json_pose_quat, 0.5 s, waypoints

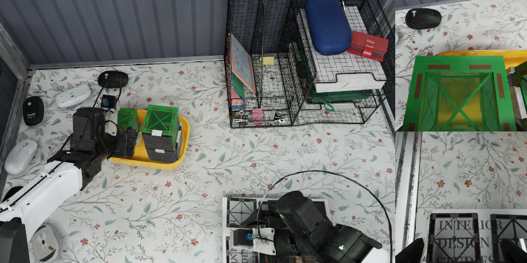R 131 -95 85, 10 68 -73, 99 -8 7, 88. L 433 210 95, 70 -15 -70, -20 -98 0, 77. Camera -5 11 864, 49 -1 -87, -5 -100 -1
{"right": {"position": [0.131, -0.095, 0.085], "rotation": [0.225, -0.675, -0.640, -0.290], "gripper": 0.088}, "left": {"position": [0.433, 0.210, 0.095], "rotation": [0.041, 0.918, -0.094, 0.384], "gripper": 0.077}}

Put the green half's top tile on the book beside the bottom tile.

{"right": {"position": [0.147, -0.160, 0.126], "rotation": [0.205, -0.688, -0.652, -0.241], "gripper": 0.089}, "left": {"position": [0.427, 0.211, 0.068], "rotation": [0.042, 0.923, -0.103, 0.369], "gripper": 0.089}}
